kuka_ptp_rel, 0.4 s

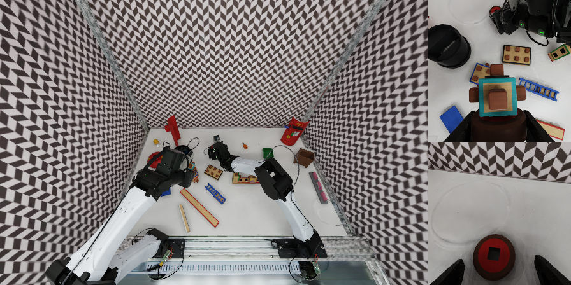R joints 40 140 97 12 20 12, 526 63 32, 83 26 -50, 29 -96 -1, 79. L joints -24 62 60 -52 0 -1, 261 189 202, 52 -25 -82, -40 -92 2, 52. Camera -44 66 797, 63 1 -78, 0 -100 -1

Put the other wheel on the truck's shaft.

R: PTP_REL {A1 -0.79, A2 2.48, A3 3.31, A4 -0.67, A5 -0.93, A6 -0.58}
R: GRIP(78.5)
L: PTP_REL {A1 -0.17, A2 -0.06, A3 -0.08, A4 0.38, A5 0.04, A6 -0.29}
L: GRIP(10.8)
